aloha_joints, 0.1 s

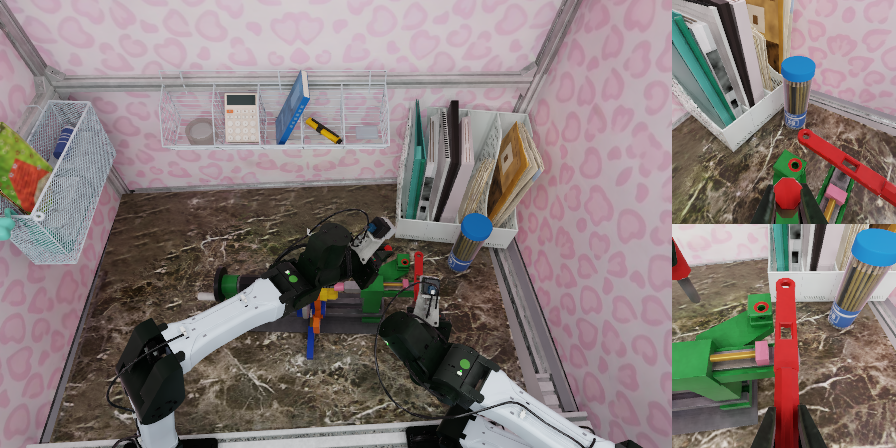R joints 49 47 43 -47 47 42, 231 -233 208, 83 -16 -53, -19 -98 -1, 16. L joints -53 109 92 -5 8 4, 334 -174 265, 44 -81 -38, -88 -47 -2, 15. Camera -88 -45 979, 57 -3 -82, -5 -100 0
[-0.922, 1.902, 1.613, -0.093, 0.137, 0.077, 0.16, 0.848, 0.813, 0.756, -0.826, 0.822, 0.740, 0.17]

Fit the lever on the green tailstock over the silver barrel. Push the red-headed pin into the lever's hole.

[-0.921, 1.910, 1.621, -0.101, 0.141, 0.072, 0.00, 0.848, 0.812, 0.755, -0.829, 0.820, 0.739, 0.00]
